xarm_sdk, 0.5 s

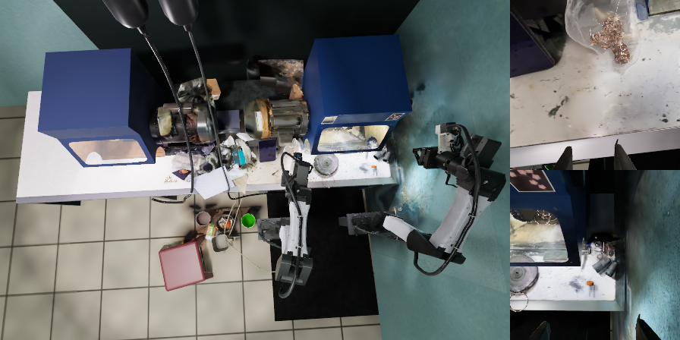R 261 -267 351, 55 0 -83, 0 -100 0, 59. L 241 169 113, 45 -2 -89, -15 -99 -6, 28. Camera 74 336 1190, 18 -1 -98, -6 -100 0
right.set_servo_cartesian([261.0, -267.1, 350.9, 179.9, -33.6, 0.1])
right.set_gripper_position(547)
left.set_servo_cartesian([240.7, 169.1, 113.2, -176.4, -26.4, -10.4])
left.set_gripper_position(260)

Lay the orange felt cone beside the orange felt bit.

right.set_servo_cartesian([261.1, -267.2, 350.8, 180.0, -33.5, 0.1])
right.set_gripper_position(559)
left.set_servo_cartesian([238.1, 246.8, 120.9, -182.4, -27.9, 6.0])
left.set_gripper_position(262)
